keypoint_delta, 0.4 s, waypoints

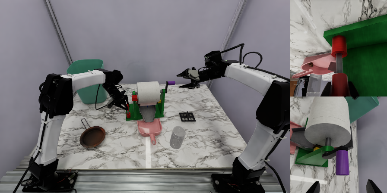R 199 375 587, -83 48 27, -10 -61 78, 59. L -103 539 544, 53 84 -12, 19 1 98, 20. Camera 636, 1 64 77, 100 -1 0

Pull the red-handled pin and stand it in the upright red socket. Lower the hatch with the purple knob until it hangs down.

R500501500500502497500496504 L500508501494500480502500519
